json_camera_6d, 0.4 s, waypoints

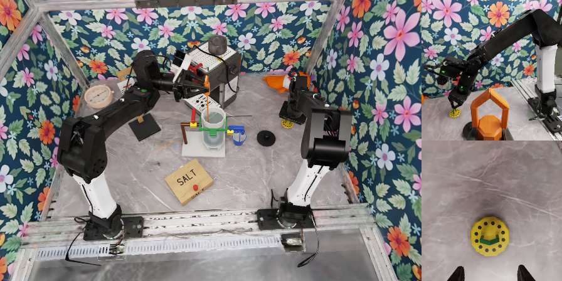R 344 -98 997, 20 15 97, 90 37 -24, 43. L -15 -166 723, 98 15 -10, -18 84 -51, 16. Camera 875, -1 -53 -85
{"right": {"position": [0.344, -0.098, 0.997], "rotation": [0.397, -0.915, 0.064, 0.896, 0.372, -0.243], "gripper": 0.043}, "left": {"position": [-0.015, -0.166, 0.723], "rotation": [-0.011, -0.524, -0.852, -0.180, 0.839, -0.513], "gripper": 0.016}}

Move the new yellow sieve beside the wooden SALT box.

{"right": {"position": [0.350, -0.089, 1.043], "rotation": [0.393, -0.917, 0.062, 0.899, 0.369, -0.236], "gripper": 0.045}, "left": {"position": [-0.005, -0.163, 0.723], "rotation": [-0.017, -0.517, -0.856, -0.207, 0.839, -0.503], "gripper": 0.000}}
